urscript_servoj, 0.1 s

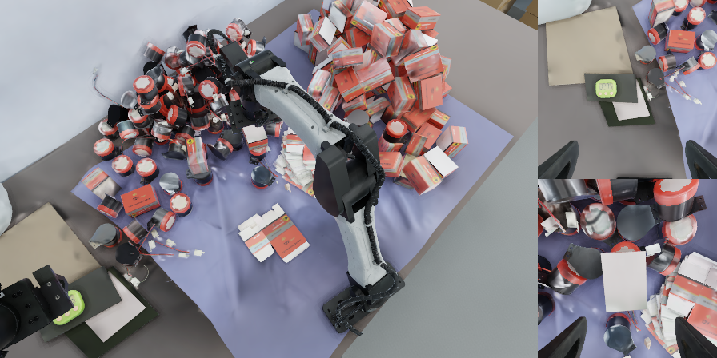R joints 3 124 119 -71 8 19, 475 -226 139, 24 -13 -96, -29 -96 6, 78. L joints 13 77 97 -83 5 12, 278 279 299, 46 1 -89, 0 -100 -2, 94. Camera 54 0 800, 37 -23 -90, -53 -85 0
servoj([0.0583, 2.1689, 2.0770, -1.2461, 0.1479, 0.3268]) # right
rq_move(44) # right
servoj([0.2280, 1.3482, 1.6960, -1.4471, 0.0903, 0.2119]) # left
rq_move(0) # left

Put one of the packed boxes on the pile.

servoj([0.0418, 2.2235, 2.1636, -1.3211, 0.0772, 0.2708]) # right
rq_move(46) # right
